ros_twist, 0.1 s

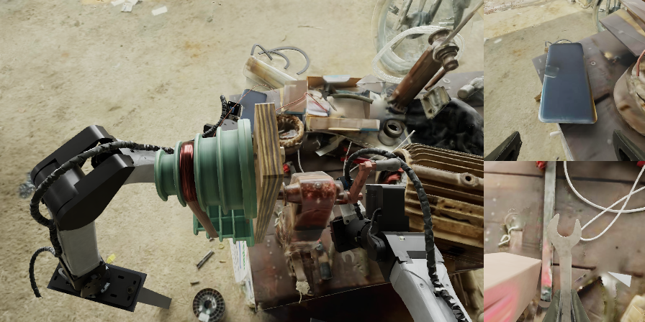R 243 -211 80, 38 28 -88, 49 -87 -6, 11. L 436 80 60, 83 -6 -55, -9 -100 -1, 93. Camera -10 -48 790, 45 11 -89, 24 -97 0

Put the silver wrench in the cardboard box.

right_twist: {linear: {x: 0.074, y: 0.023, z: 0.036}, angular: {x: 0.04, y: -0.08, z: 0.16}}
right_gripper: {position: 0.000}
left_twist: {linear: {x: 0.000, y: 0.000, z: 0.000}, angular: {x: 0.00, y: 0.00, z: 0.00}}
left_gripper: {position: 0.093}
